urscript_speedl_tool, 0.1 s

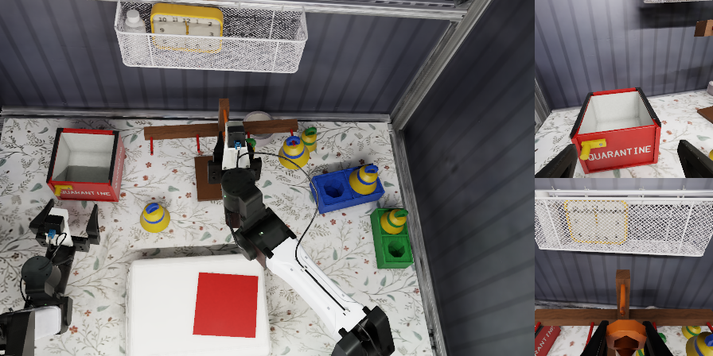R 24 846 486, -13 14 98, 99 0 13, 32. L -314 1047 396, 8 0 100, 99 7 -8, 92. Camera 1205, 11 90 43, 99 -12 0

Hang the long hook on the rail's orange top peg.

speedl(in_tool([-0.010, 0.001, -0.003, 0.00, 0.00, 0.00]), a=5) # right
rq_move(255) # right
speedl(in_tool([0.000, 0.000, 0.000, 0.00, 0.00, 0.00]), a=5) # left
rq_move(0) # left
